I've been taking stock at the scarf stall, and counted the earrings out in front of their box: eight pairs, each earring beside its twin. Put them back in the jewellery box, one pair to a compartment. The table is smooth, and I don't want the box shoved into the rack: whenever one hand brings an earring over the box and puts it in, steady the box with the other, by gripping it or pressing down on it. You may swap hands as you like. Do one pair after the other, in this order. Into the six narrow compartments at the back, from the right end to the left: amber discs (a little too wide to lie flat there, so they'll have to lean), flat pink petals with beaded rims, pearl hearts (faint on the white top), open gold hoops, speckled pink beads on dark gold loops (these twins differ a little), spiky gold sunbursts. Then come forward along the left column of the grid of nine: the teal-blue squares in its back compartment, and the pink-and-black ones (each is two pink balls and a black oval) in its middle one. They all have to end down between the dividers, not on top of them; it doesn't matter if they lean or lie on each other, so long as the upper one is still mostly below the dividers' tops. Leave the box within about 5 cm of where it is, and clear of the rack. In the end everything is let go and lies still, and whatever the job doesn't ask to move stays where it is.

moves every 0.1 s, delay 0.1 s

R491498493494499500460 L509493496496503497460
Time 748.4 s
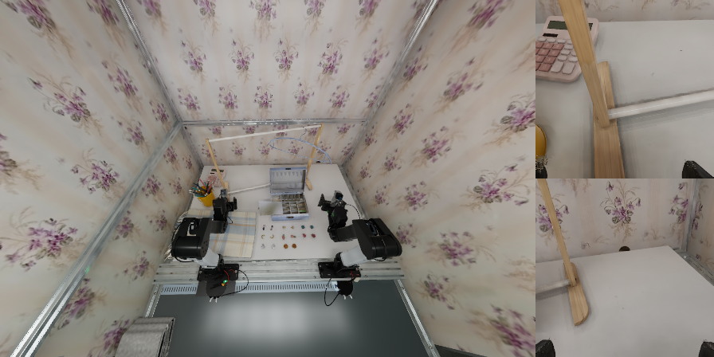C550 R596691371516512598598506483092 L436704376490539591599507508092

R481495487487497500460 L519487492493506493460
R468489478482496500464 L533476486488510488463
R463493472477497500484 L544469484484513483484
R456507462470499499492 L554474480479515481491
R455519453465501497500 L561484475473516480500
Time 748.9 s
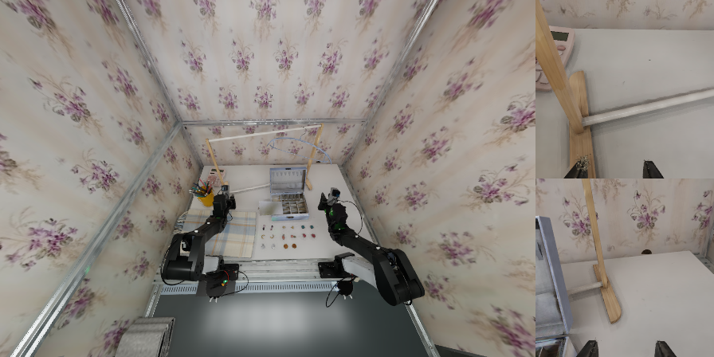C550 R582679366506518598599507493037 L445691374503543590600497498038

R454519447464502495500 L567500478469517480500
R459513444466505494500 L570507483468517480500
R463507444469507493500 L569514495470516480500
R465503444472507492500 L569520503471515481500
R470501447474508491500 L562520508472515480500
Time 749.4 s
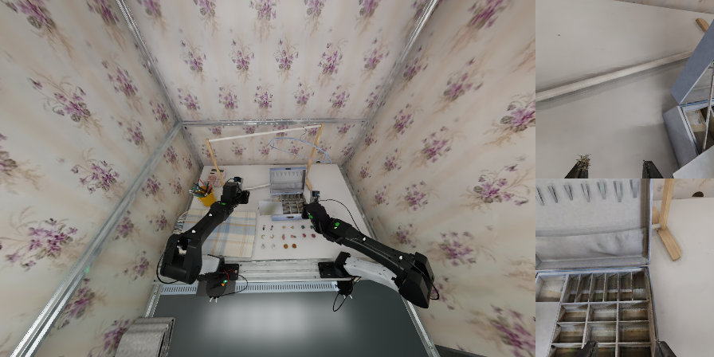C550 R552676348494552585600506504037 L472686373535562570593470479038

R474497449476507492500 L556515509475515480500
R481495457477507493500 L546508507477516479500
R486495461478506493500 L539504503477517479500
R492499468477503493500 L528502497477518478500
R494501471476501493500 L519501493477518478500
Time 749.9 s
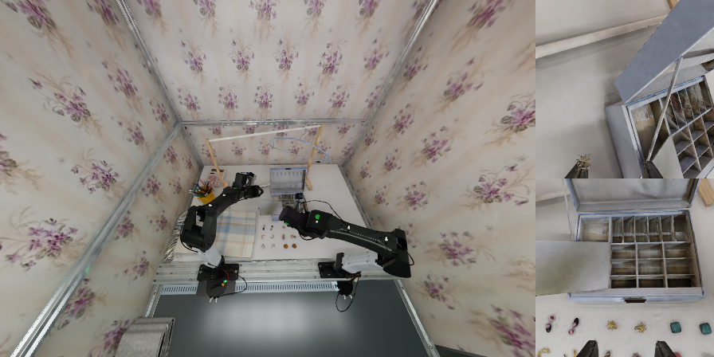C550 R535672334495573569600504503037 L490692379559567545580446475038

R501504477475499494500 L509500490482513484500
R504504482475498494500 L506499488488509490500
R509506486482498495500 L506498487493506494500
R510505490488498494500 L505497491496504496500
R510505491493498494500 L504498494497503498500
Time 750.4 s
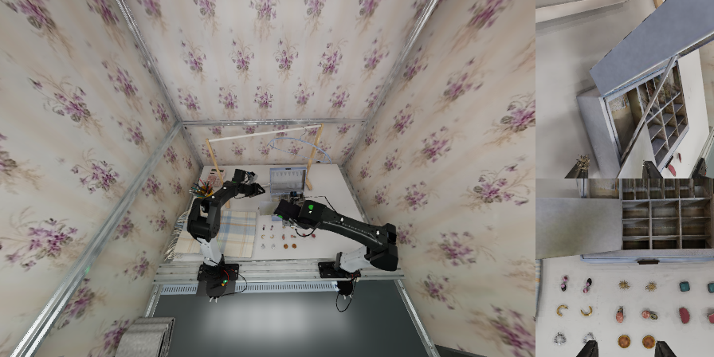C550 R530671327495588546600504503037 L494692379575561525566429477038

R509503495496499495500 L503499495497503499500
R507501497498499496500 L502499497498502499500
R507501499499499496500
R506500499499500496500 L500502499
R504500500 L500503500
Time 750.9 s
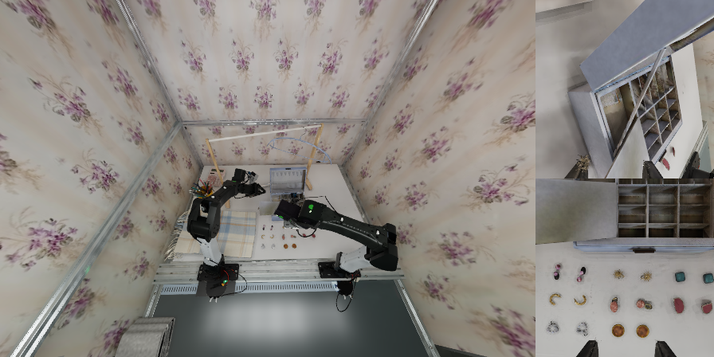C550 R531672325497591542600501505037 L494691377577560522564427477038

R502500501 L500502501
R502500501
hold
hold
hold
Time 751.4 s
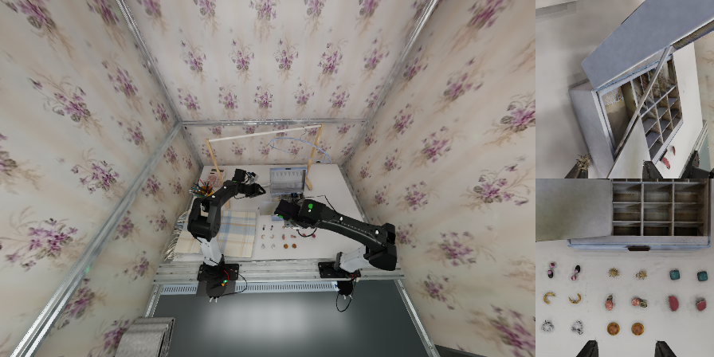C550 R532672325499591541600499505037 L494692377577561521564427478038

hold
R501508497501500501500 L504507506500500500463
R502516494502500501500 L508514512500500500463
R505529487 L514521515500499500484
R505535483504500502500 L518525515
R504542479505500504500 L520520512
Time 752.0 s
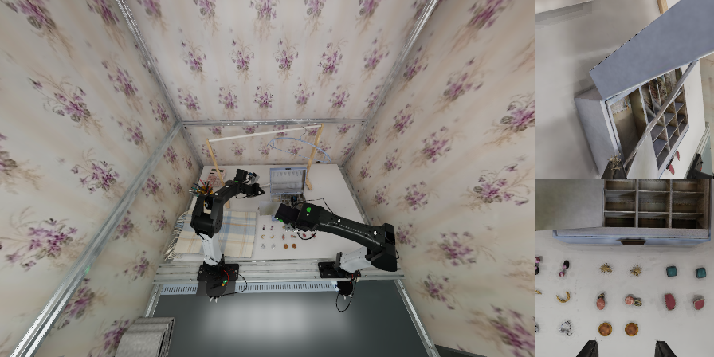C550 R534679323502591540600495506037 L496697380577561520564426479000

R503548478506501506500 L517515511503498500500
R503552478505503507500 L511508510504497500500
R501553478506503508500 L507504509504497500500
R498546482506504508500 L503503507502497501500
R497540484506504509500 L501505504501497501500
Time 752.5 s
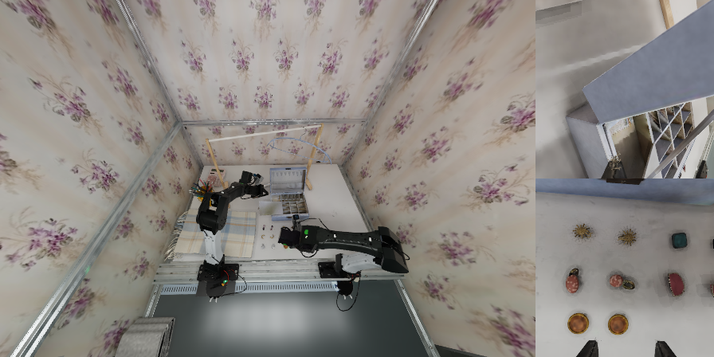C550 R539701311503591542599492509037 L502701382577560521563426477000

R496530489506504509500 L501506502
R497526491505504507500 L501505502
R497517495505504506500 L501505501
R498511498504503504500 L500506500
R499506500504503504500 L500506499
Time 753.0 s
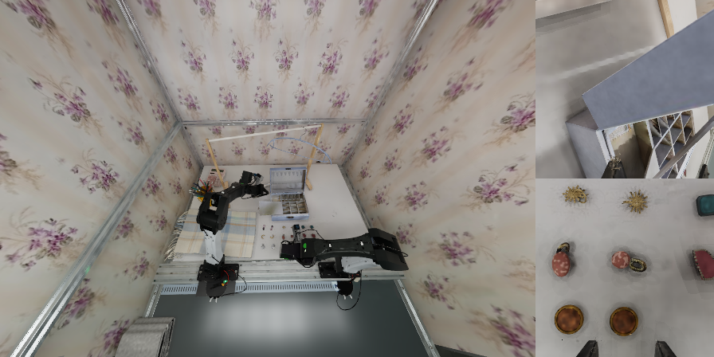C550 R539712306499589546600497508037 L502701383577560522564426477000

R501504501503502502500 L499506499
R503504500502502501500 L499504499
R504504500 L499502499
R504504500
R504504500
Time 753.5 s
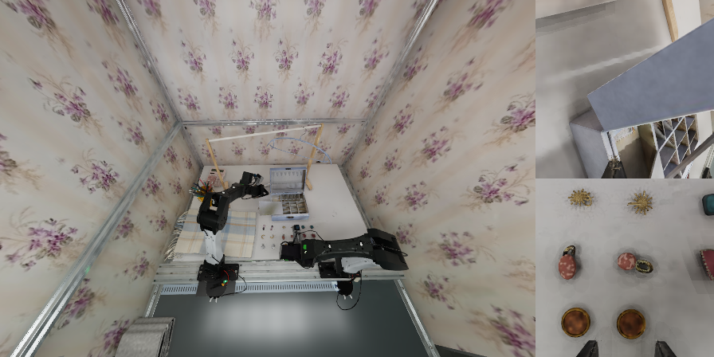C550 R538712307497588547600500506037 L502703383576561523565427478000

R502502500
hold
hold
hold
R500505503 L505501500
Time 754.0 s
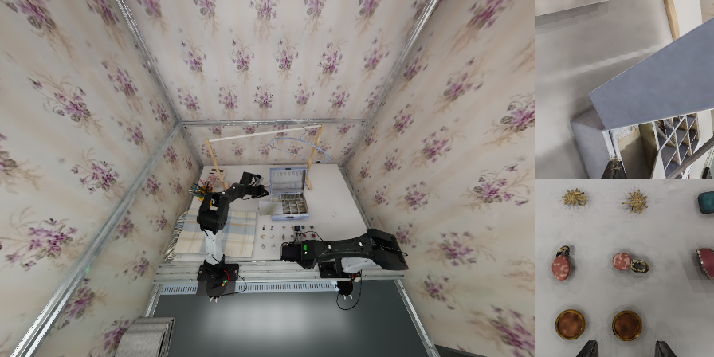C550 R539713307497588548600500505037 L502703383576561523565427478000

R500510506 L510504499
R500514508 L514507499
R498515508 L515511499
R497513506 L509514500
R496511504 L504515502
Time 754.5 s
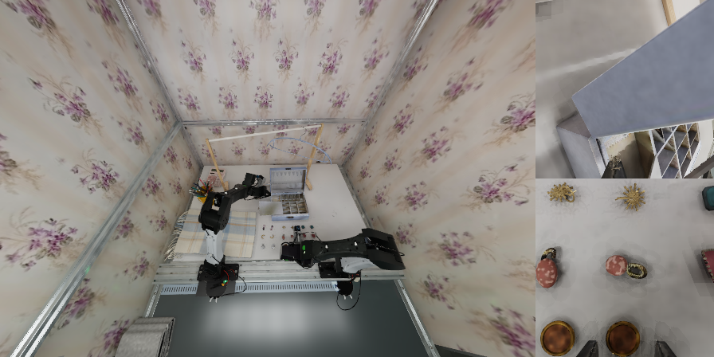C550 R539717308498587548600499504037 L506705382577560522564427477000

R497508503 L501513503
R497506502 L500512503
R498504502 L500512501
R499502502 L499512500
R500501502 L499512499498499502500
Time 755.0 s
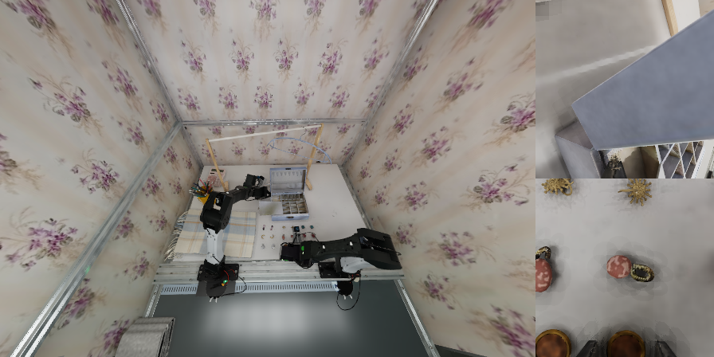C550 R539720308498587549600500505037 L507706383577559524563426476000

R501501502 L499512499497499502500
R501501501 L498512499497499502500
L498512499497499502500
L499511498497500502500
L499511498497500502500
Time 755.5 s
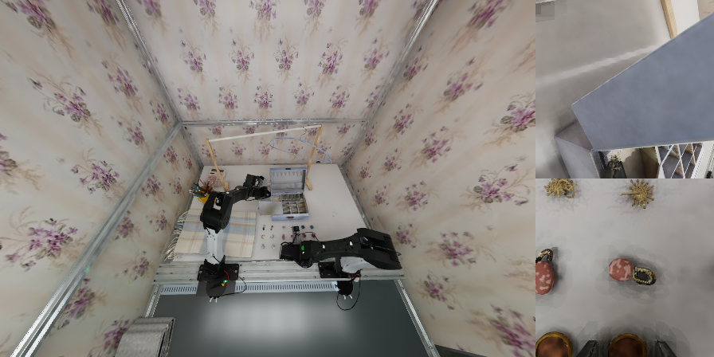C550 R539720309497587549600500505037 L507706383578559524563426476000

R501501500500500499480 L499511498497500502500
R500501499500500500480 L499511498498500502500
R500501499499500500490 L499511498498500502500
R501501499499500500495 L499511498497500502500
R501501499499500500495 L499511498497500502500
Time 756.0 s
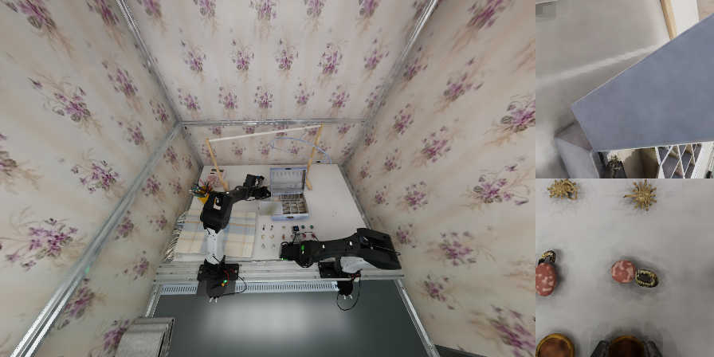C550 R538720309497587549600500506023 L508706383578558523563426476000

R501501499499500500495 L498511497497499503500
R501490499499500500505 L498511497497499503500
R501479499 L498511497497499503500
R503463507500500500500 L498511497497499503500
R501449516 L498511497497499503500
R507444537502500502500 L498511497497499503500
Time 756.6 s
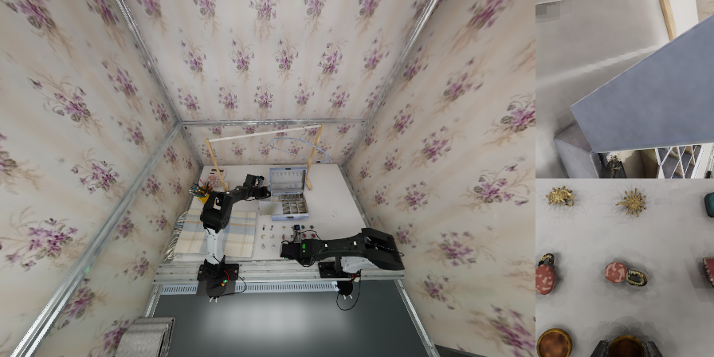C550 R539715310498587548600499505023 L508706383578558524562426476000

R514447552502498500500 L498511497497499503500
R521456566502497498500 L498511497497499503500
R519462571502493497500 L498511497497499503500
R516472577503491498500 L498511498497499503500
R511479582504489500500 L498511497497500503500
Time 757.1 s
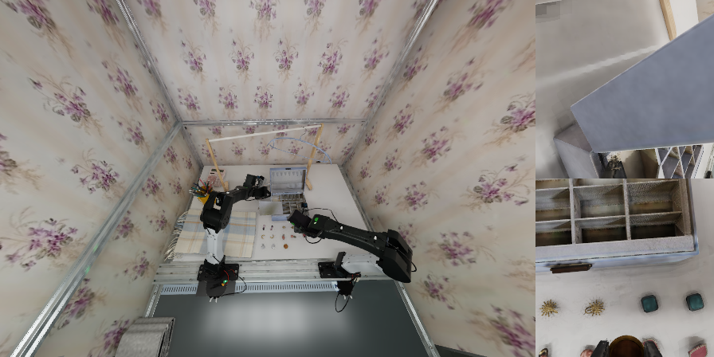C550 R549699334503587549600499496023 L508706383578558524562426476000

R506485583504488502500 L498511497497500503500
R502485582505488503500 L498511497497499503500
R496487575508489505500 L498511497497499503500
R493489568509490505500 L498511497497499503500
R490497553509492505500 L498511497497499503500
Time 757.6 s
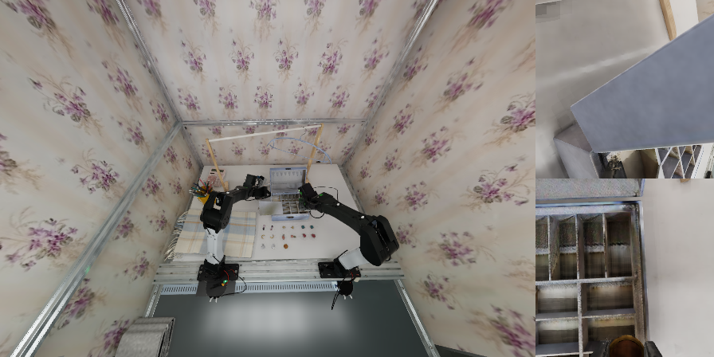C550 R559699363504588548600496500023 L508706383578558524562426476000

R487500544509493505500 L498511497497499503500
R486497532510495505500 L498511497497499503500
R486491526510496505500 L498511497497499503500
R488486520510497505500 L498511497497499503500
R490487516508498504500 L498511497497500503500
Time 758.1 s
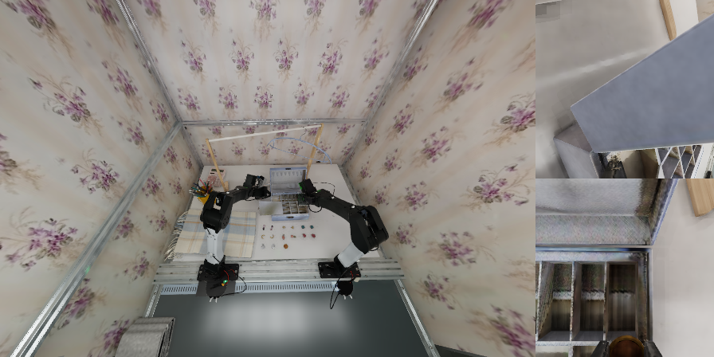C550 R558704373500586550600497505023 L508706383578558524562426476000

R492488513506499504500 L498511497497499503500
R493490511505499503500 L498511498497499503500
R493490511505499503500 L498511497497499503500
R492490511505499503500 L498511497497499503500
R493490510505500503500 L498511497497499503500
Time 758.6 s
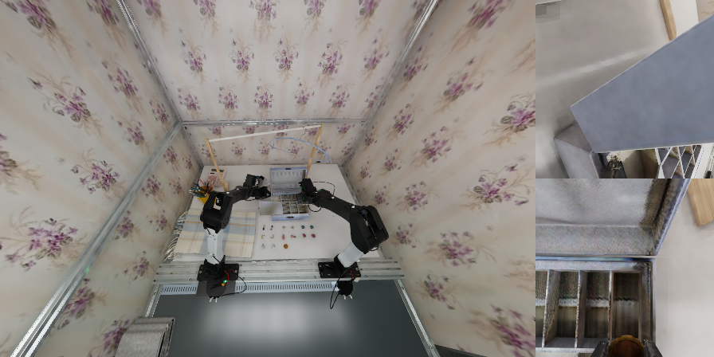C550 R558703374499585552600498506023 L508706383578558524562426476000

R494491508504500503500 L498511498497499503500
R496493506503500502500 L498511498497499503500
R497495504 L498511497497499503500
R499498501 L498511497497499503500
L498511497497499503500
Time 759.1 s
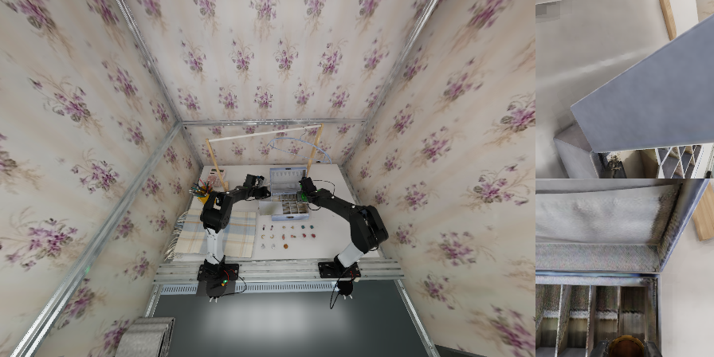C550 R556701377497583556600500506023 L508706383578558524562426476000

L498511497497499503500
L498511497497499503500
R501506498 L498511497497499503500
R502512497 L498511497497499503500
R503516497 L498511497497499503500
R503521496 L498511497497499503500
R503520496 L498511497497499503500
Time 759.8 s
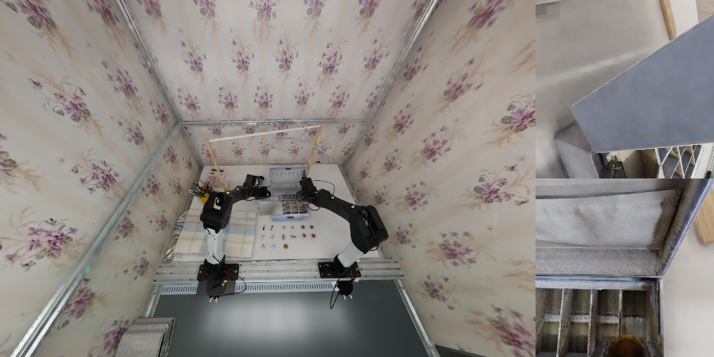C550 R556702377496582557600500506023 L508706383578558524562426476000

R503517497 L498511497497499503500
R503512497 L498511497497499503500
R503509496 L498511497497499503500
R503509496 L498511497497499503500
R503509495 L498511497497499503500
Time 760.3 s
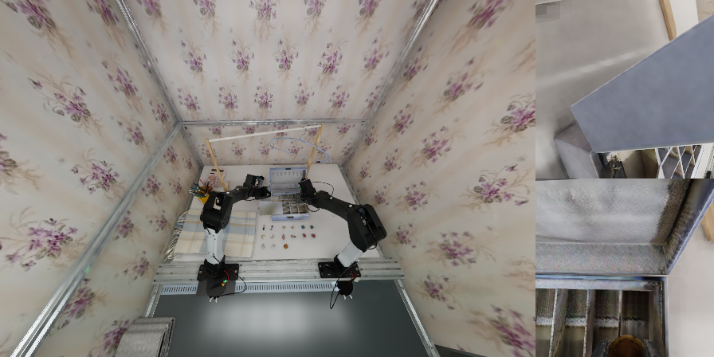C550 R556704378496582557600501506023 L508706383578558524562426476000

R504509495 L498511497497499503500
R504509494 L498511497497499503500
R503508495 L498511497497499503500
R502505497 L498511497497499503500
R501502499 L498511497497499503500
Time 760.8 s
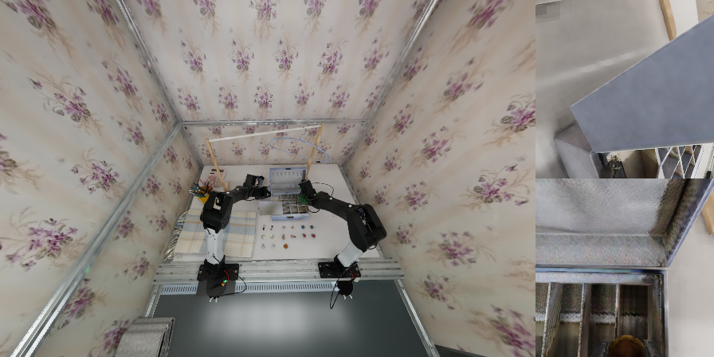C550 R556706377497583556600500506023 L508706383578558524562426476000

L498511497497499503500
L498511497497499503500
L498511497497499503500
R501500500500500500514 L498511497497499503500
R501500500500500500508 L498511498497499503500
L498511497497499503500
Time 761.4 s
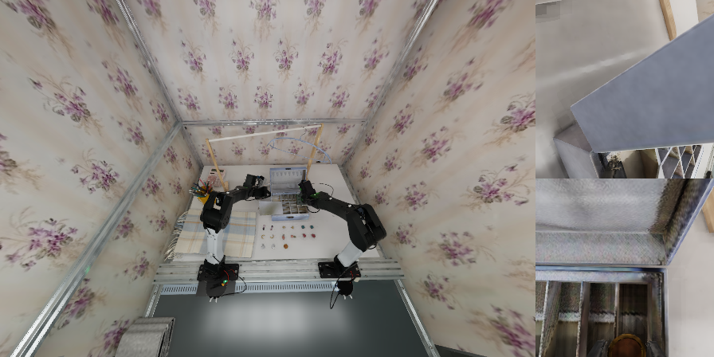C550 R556707376497583556600500506027 L508706383578558524562426476000

L498511497497499503500
L498511497497499503500
L498511497497499503500
L498511497497499503500
R500491497 L498511497497500503500
R499482494 L498511497497499503500
R496472483 L498511497497499503500
R492462473 L498511497497499503500
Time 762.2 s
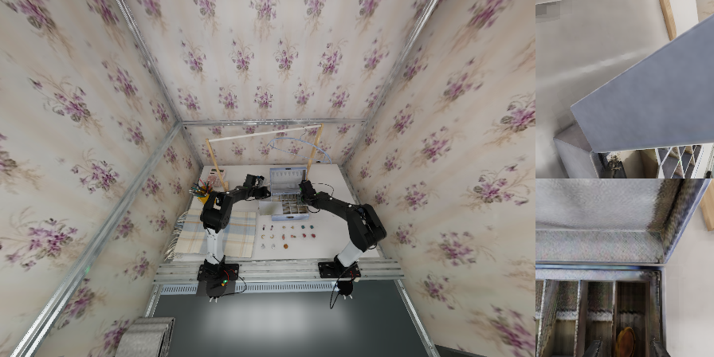C550 R557706376497584555600499506031 L508706383578558524562426476000

R483464458 L498511497497499503500
R477474444500501500500 L498511497497500503500
R476489432498502499500 L498511497497499503500
R480499425496504498500 L498511497497499503500
R482501424496506497500 L498511497497499503500
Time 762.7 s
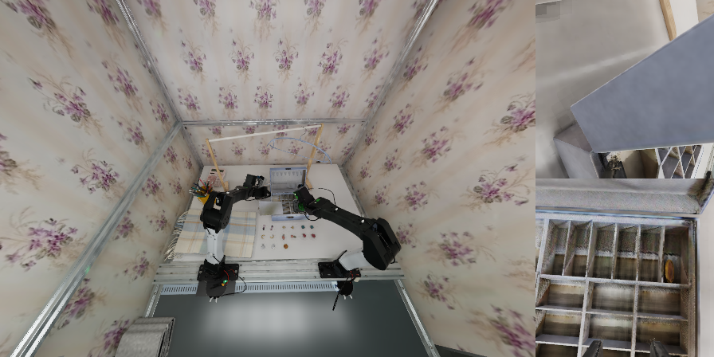C550 R546697357492583555599502512031 L508706383578558524562426476000

R483499426498508497500 L498511497497499503500
R485505429499509498500 L498511497497500503500
R489513432499510498500 L498511497497499503500
R493522439499510497500 L498511497497499503500
R494526446500510497500 L498511497497499503500
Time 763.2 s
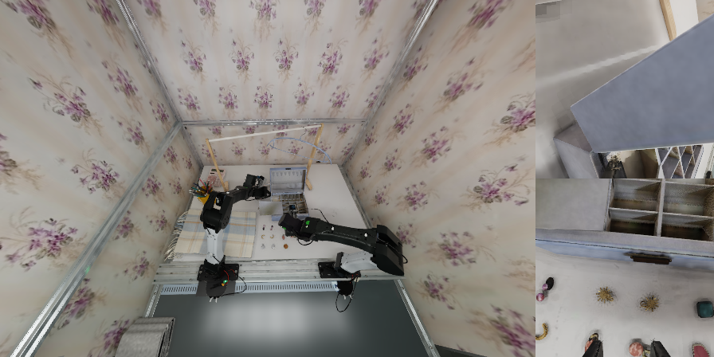C550 R533701326491586550599502514031 L508706383578558524562426476000

R496528456501510497500 L498511497497500503500
R497525462501509498500 L498511497497499503500
R499517473502509499500 L498511497497499503500
R499512480502507499500 L498511497497499503500
R502506489502506499500 L498511497497499503500
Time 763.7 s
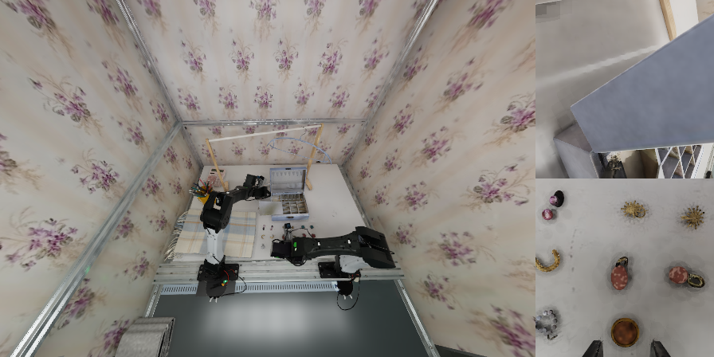C550 R527712307495588547599501510031 L508706383578558524562426476000

R502501495502505499500 L498511497497499503500
R503498499503503499500 L498511497497499503500
R502496500503502499500 L498511497497499503500
R502496500503501498500 L498511497497499503500
R503496501503501498500 L498511497497499503500
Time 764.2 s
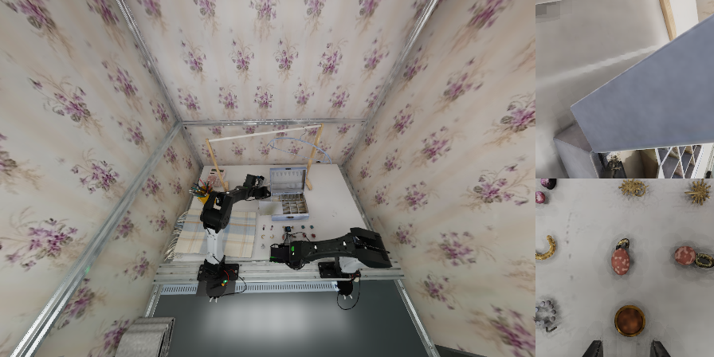C550 R527714305496589546600502506031 L508706383578558524562426476000

R503496501503500498500 L498511497497499503500
R503495501503500498500 L498511497497499503500
R503495502503500498500 L498511497497500503500
R503496502503500498500 L498511497497499503500
R502497502 L498511497497499503500
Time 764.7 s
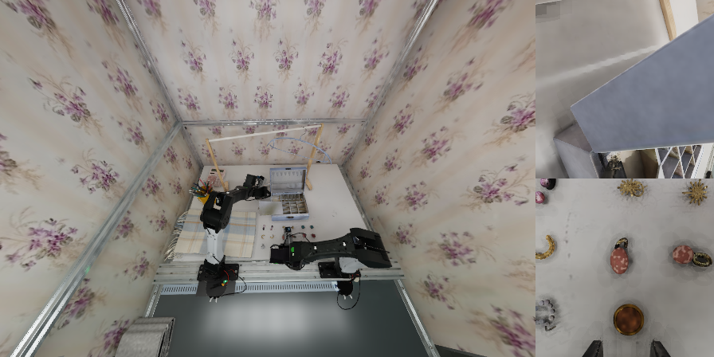C550 R527714305496588547600501506031 L508706383578558524562426476000

R501498501 L498511497497499503500
L498511497497499503500
L498511497497499503500
L498511497497500503500
L498511497497499503500
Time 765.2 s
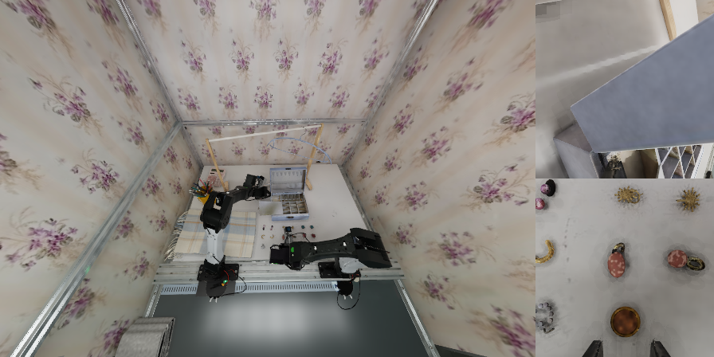C550 R527713305497587549600500506031 L508706383578558524562426476000

R499505504499500500508 L498511497497499503500
R498509508499500500508 L498511497497499503500
R498514509 L498511497497499503500
R498517509 L498511497497499503500
R499518506 L498511497497499503500
R500518504 L498511497497499503500
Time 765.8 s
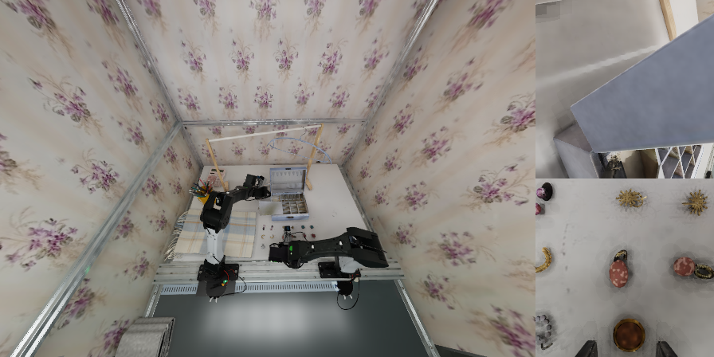C550 R526715307498587549600500504038 L508706383578558524562426476000

R500515502 L498511497497499503500
R500513501 L498511497497499503500
R501510501 L498511497497499503500
R502508501 L498511497497499503500
R503507501 L498511497497499503500
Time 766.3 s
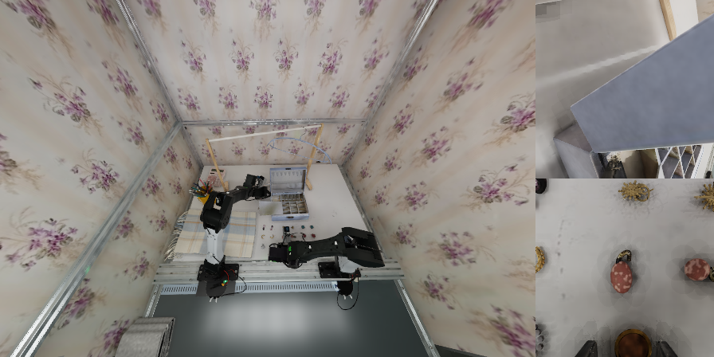C550 R526719308497587549600500505038 L508706383578558524562426476000

R503506501 L498511497497499503500
R504506501 L498511497497499503500
R503505500 L498511497497499503500
R501504499 L498511497497499503500
R500502498 L498511497497499503500
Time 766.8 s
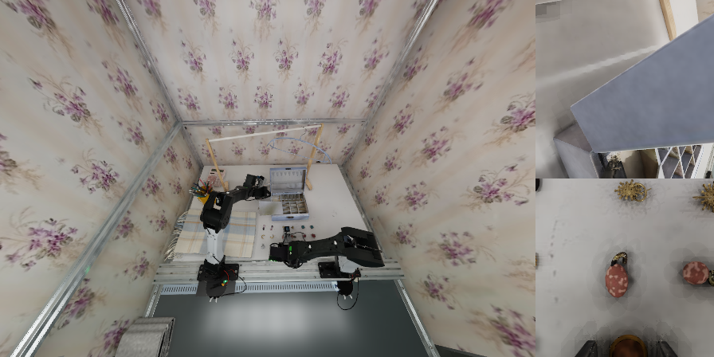C550 R527720309497587549600500506038 L508706383578558524562426476000

L498511497497499503500
R501501498 L498511497497500503500
R501501498499500500479 L498511497497499503500
R501501498499500500479 L498511497497499503500
R502501499499500499488 L498511497497499503500
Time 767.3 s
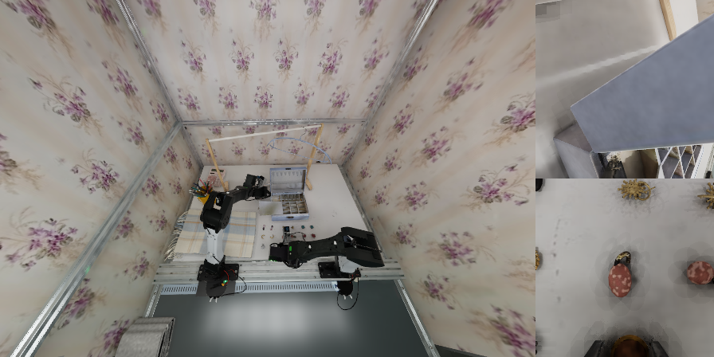C550 R526720308496587549600501506026 L508706383578558524562426476000

R502501499499500499495 L498511497497499503500
R502501499499500499495 L498511497497500503500
R502501499499500499495 L498511497497500503500
R502491499499500499505 L498511497497499503500
R502480499 L498511497497499503500
R505465506500500499500 L498511497497499503500
R505449515503500501500 L498511497497499503500
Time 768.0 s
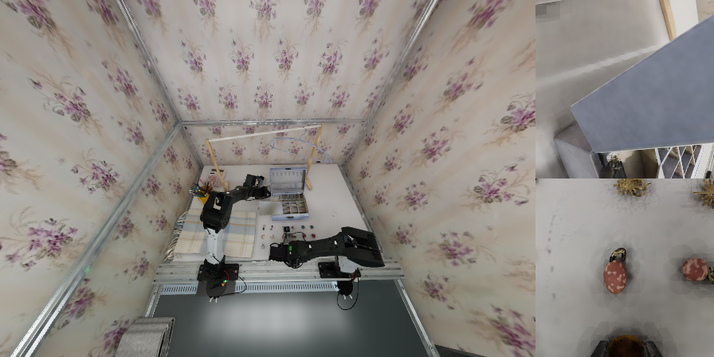C550 R527719308499588547600498506023 L508706383578558524562426476000

R509442535505500503500 L498511497497499503500
R517443550506500502500 L498511497497499503500
R526450565506499500500 L498511497497499503500
R527455570506496499500 L498511497497499503500
R525465574507494499500 L498511497497500503500
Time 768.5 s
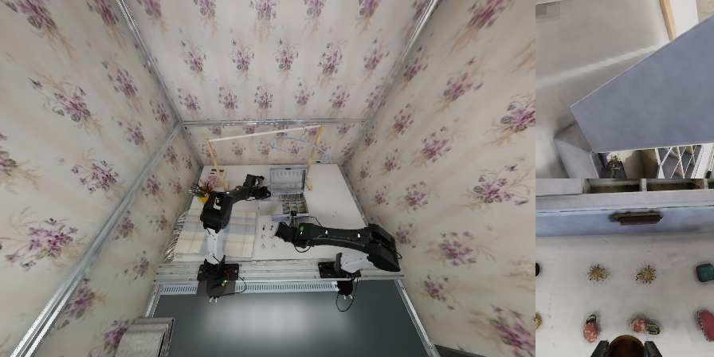C550 R536703325500587549600500500023 L508706383578558524562426476000

R522473577507492500500 L498511497497499503500
R519479581508491502500 L498511497497500503500
R516480585510491503500 L498511497497499503500
R511481585511490504500 L498511497497499503500
R509480584512490504500 L498511497497499503500
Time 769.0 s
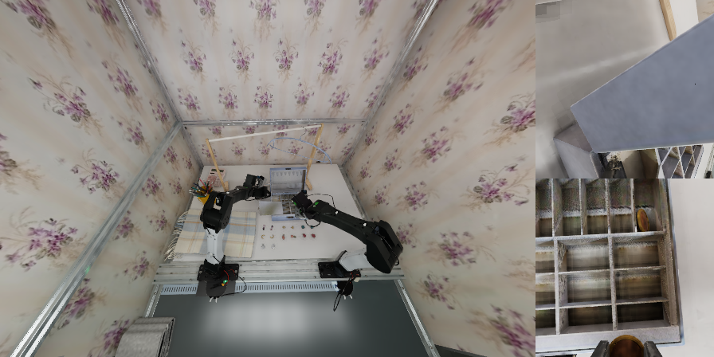C550 R553699354504587549600496498023 L508706383578558524562426476000

R503482576512491504500 L498511497497499503500
R500486570513492504500 L498511498497499503500
R493492555513493504500 L498511497497499503500
R490497545513495503500 L498511497497499503500
R489493535514496503500 L498511497497499503500
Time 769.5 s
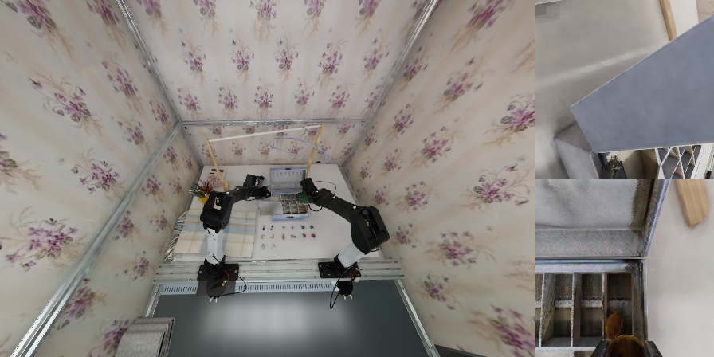C550 R559702375500585552600497504023 L508706383578558524562426476000

R489488529514498504500 L498511497497499503500
R492484523513499504500 L498511497497499503500
R494485518510500503500 L498511497497499503500
R495487514508500502500 L498511497497499503500
R496488513507500502500 L498511497497499503500
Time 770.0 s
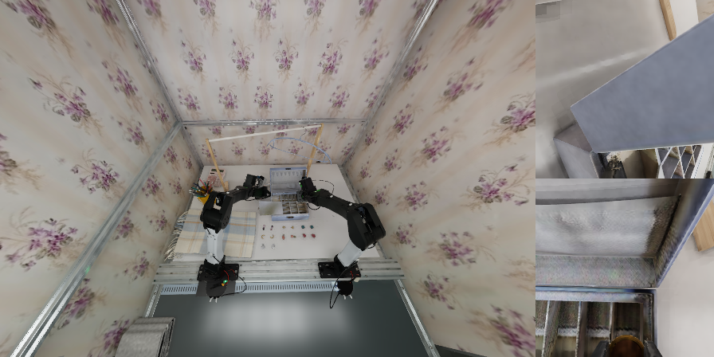C550 R557703380498582558600498507023 L508706383578558524562426476000

R496488513507501502500 L498511497497499503500
R497489511506501502500 L498511497497500503500
R498491509505501501500 L498511497497499503500
R499493506503501501500 L498511498497499503500
R500495504 L498511497497499503500
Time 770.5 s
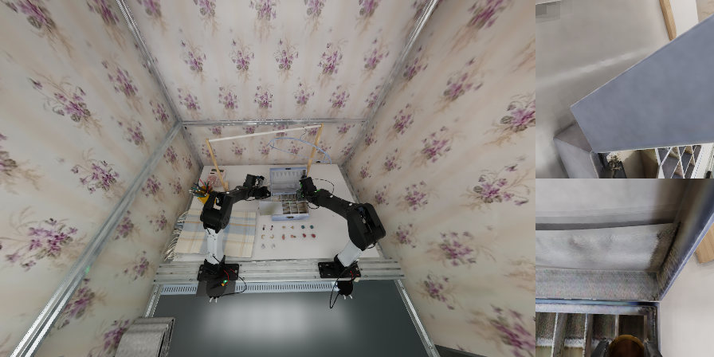C550 R556702383496579561600500507023 L508706383578558524562426476000

R500496503 L498511497497500503500
R500496502 L498511497497499503500
R500497502 L498511497497499503500
L498511497497499503500
L498511497497499503500
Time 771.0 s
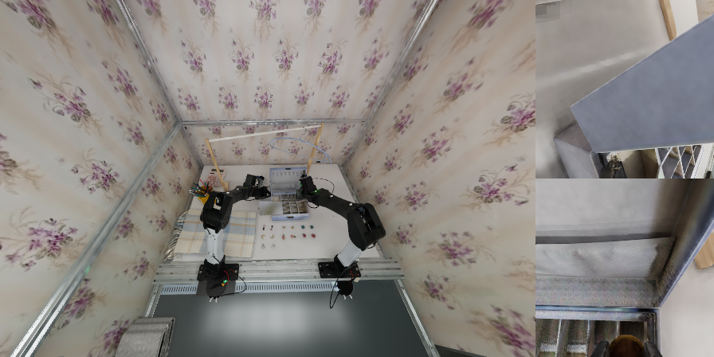C550 R556700384496578563600500506023 L508706383578558524562426476000

L498511497497499503500
L498511497497499503500
L498511497497499503500
L498511497497499503500
L498511497497499503500
L498511497497499503500
R501501499 L498511497497500503500
L498511497497499503500
R501501499 L498511497497499503500
L498511497497499503500
R501507499 L498511497497499503500
R501512500 L498511497497499503500
R501517500 L498511497497500503500
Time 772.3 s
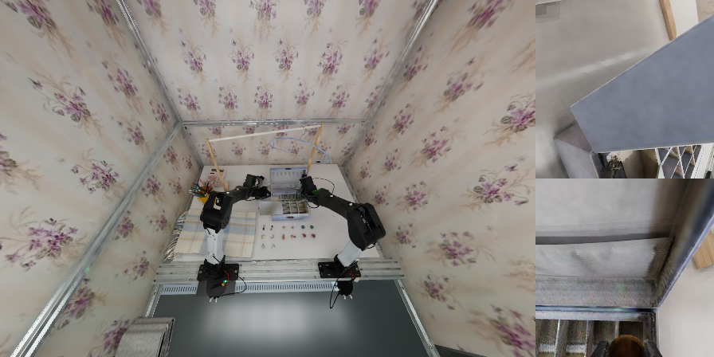C550 R556700384497578562600500506023 L508706383578558524562426476000

R500519499 L498511497497500503500
R500518498 L498511497497499503500
R500514499 L498511497497499503500
R499508500 L498511497497499503500
R499505500 L498511497497499503500
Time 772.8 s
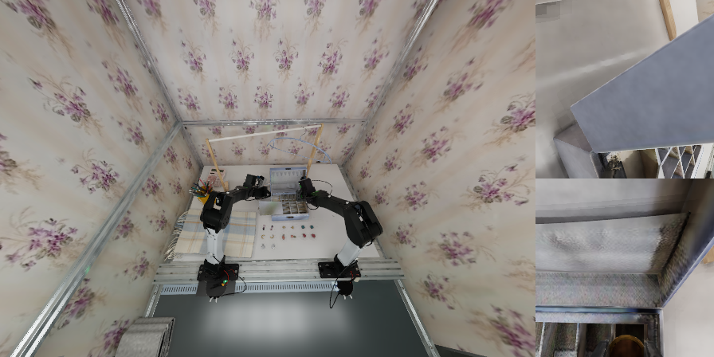C550 R557706384497579561600499506023 L508706383578558524562426476000

R500504499 L498511497497499503500
R500505498 L498511497497500503500
R500505497 L498511497497499503500
R500504498 L498511497497499503500
L498511497497499503500
